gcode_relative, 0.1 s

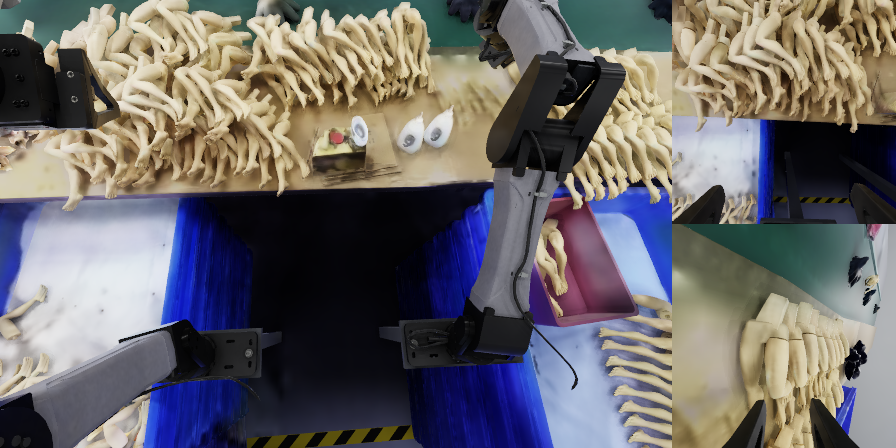R 587 -442 90, 29 -75 -60, 14 -58 80, 33. L 272 278 304, 44 1 -90, 3 -100 0, 92. Camera 39 2 571, 32 -3 -95, -5 -100 2

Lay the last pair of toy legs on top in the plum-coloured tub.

T1 G91 G1 X2.7 Y-2.2 Z-1.9 A-0.1 B-0.3 C0.0 S33.8
